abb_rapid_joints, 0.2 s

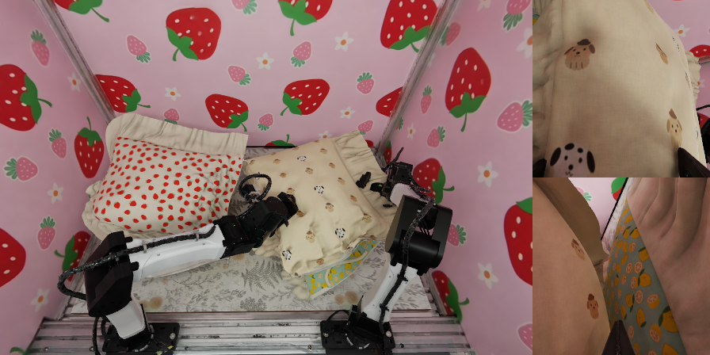R joints -22 110 72 -22 -66 30, 442 -326 144, 55 76 -36, -17 -31 -93, 0. L joints -62 101 76 -10 -28 -81, 304 -96 208, 76 -42 -51, 17 -62 77, 95. Camera -123 -48 876, 63 0 -78, -1 -100 0
T_ROB_R: MoveAbsJ [-22.3,110.4,72.4,-21.9,-65.6,29.6], vmax, fine, tool0;
T_ROB_R: g_MoveTo 0.0;
T_ROB_L: MoveAbsJ [-61.6,100.9,75.6,-9.8,-27.7,-80.7], vmax, fine, tool0;
T_ROB_L: g_MoveTo 94.8;

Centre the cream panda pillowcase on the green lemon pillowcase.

T_ROB_R: MoveAbsJ [-22.3,112.7,70.8,-20.4,-67.9,30.2], vmax, fine, tool0;
T_ROB_L: MoveAbsJ [-61.0,102.9,75.1,-4.7,-27.4,-80.8], vmax, fine, tool0;
T_ROB_L: g_MoveTo 93.7;
